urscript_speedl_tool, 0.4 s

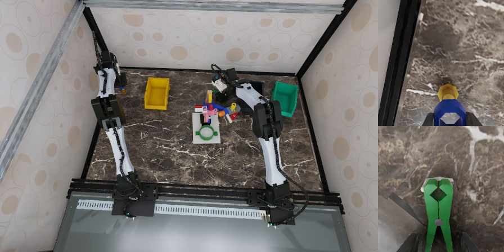R 172 961 687, -25 90 36, 82 0 58, 44. L -386 905 737, -8 92 37, 98 1 19, 32. Camera 978, 0 89 47, 100 0 0

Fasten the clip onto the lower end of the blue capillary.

speedl(in_tool([0.001, 0.001, -0.001, 0.00, 0.00, 0.00]), a=5) # right
rq_move(149) # right
speedl(in_tool([-0.005, 0.000, 0.006, 0.01, -0.02, 0.00]), a=5) # left
rq_move(255) # left
